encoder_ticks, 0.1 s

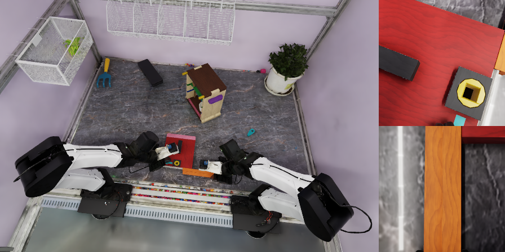R joints 41 64 20 -27 -21 -44, 114 -128 14, 1 47 -88, 100 -2 0, 26. L joints -47 70 17 1 14 19, 154 75 26, 22 -60 -77, -94 -33 0, 0. Camera -160 -30 888, 50 3 -87, 10 -100 2
2514,2775,2277,1740,1807,1542,26,1519,2849,2247,2054,2205,2268,0

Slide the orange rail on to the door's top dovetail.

2540,2793,2284,1763,1807,1571,23,1517,2853,2252,2042,2201,2266,0
